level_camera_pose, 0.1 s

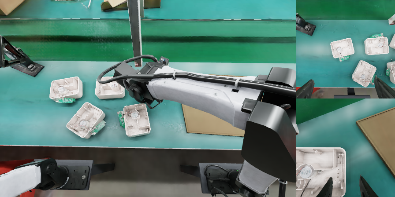R 36 473 279, 30 77 56, 89 -1 -45, 41. L -359 241 224, 0 87 49, 100 1 -1, 92. Camera 552, -1 90 43, 100 1 0
R509618320530577556589499455041 L410560306500587549600501499092

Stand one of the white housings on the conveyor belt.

R512622320529578555589499455042
